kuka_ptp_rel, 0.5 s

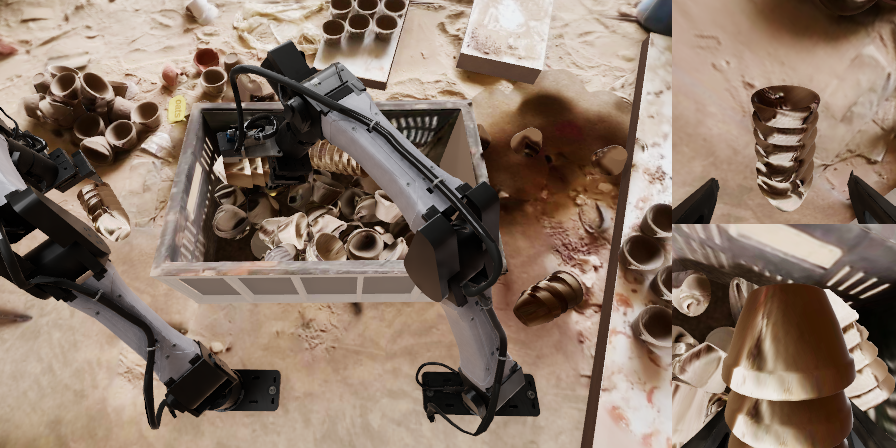R joints 38 128 129 -66 -24 -65, 370 147 185, 5 57 -82, 94 25 23, 71. L joints 44 136 133 -80 6 4, 361 557 109, 15 1 -99, 63 -77 9, 90. Camera 0 0 748, 41 4 -91, 1 -100 -4

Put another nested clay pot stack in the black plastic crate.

R: PTP_REL {A1 -0.06, A2 0.06, A3 -0.08, A4 0.03, A5 -0.05, A6 -0.10}
R: GRIP(30.4)
L: PTP_REL {A1 0.07, A2 -0.04, A3 -0.12, A4 0.06, A5 0.01, A6 0.07}
L: GRIP(91.4)
